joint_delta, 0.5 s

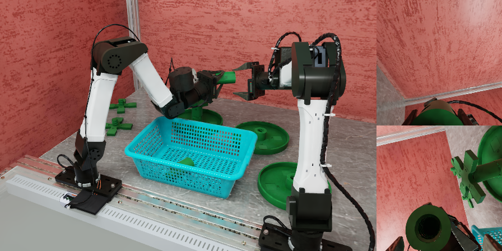R joints 20 111 78 11 -52 83, 447 -10 217, 27 93 -24, -26 -17 -95, 77. L joints -34 109 48 71 -12 -81, 446 50 221, 92 -37 14, -18 -7 98, 40. Camera -559 -265 618, 80 35 -49, 40 -92 -1

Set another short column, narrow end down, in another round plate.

R545510507546609527501 L500500500500500501460
